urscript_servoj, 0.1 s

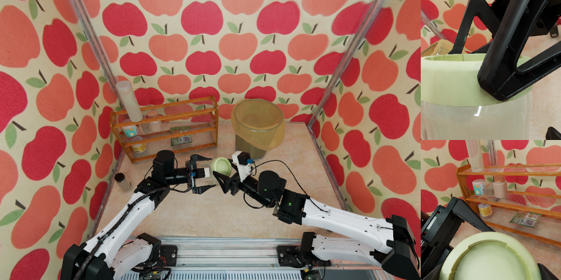R joints 61 64 46 11 13 11, 222 24 316, 67 74 -11, 72 -68 -14, 78. L joints -23 59 42 -4 50 47, 232 70 269, 26 -94 -22, -85 -12 -51, 95. Camera -134 72 883, 65 0 -76, 0 -100 0
servoj([1.0698, 1.1254, 0.8044, 0.1928, 0.2224, 0.1872]) # right
rq_move(48) # right
servoj([-0.3971, 1.0277, 0.7323, -0.0653, 0.8695, 0.8222]) # left
rq_move(3) # left

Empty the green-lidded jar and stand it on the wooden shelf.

servoj([1.0670, 1.1210, 0.8064, 0.1980, 0.2108, 0.1910]) # right
rq_move(87) # right
servoj([-0.4218, 1.0540, 0.7340, -0.0058, 0.8312, 0.7866]) # left
rq_move(1) # left
